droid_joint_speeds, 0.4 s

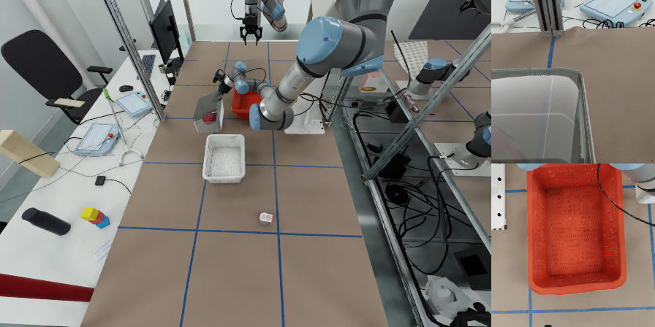R joints 52 -68 141 -126 127 -36, 359 -309 372, 1 10 -100, 100 -8 0, 70. L joints -25 -155 -60 -109 -68 -70, 613 -75 104, 64 4 -76, -1 -100 -6, 3. Camera 337 1120 1022, 3 -58 -81, -100 -3 -2

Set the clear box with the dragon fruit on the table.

[-0.03, 0.04, 0.00, -0.02, -0.01, 0.00, 0.21, 0.01, -0.01, 0.05, -0.04, 0.01, 0.00, 1.00]
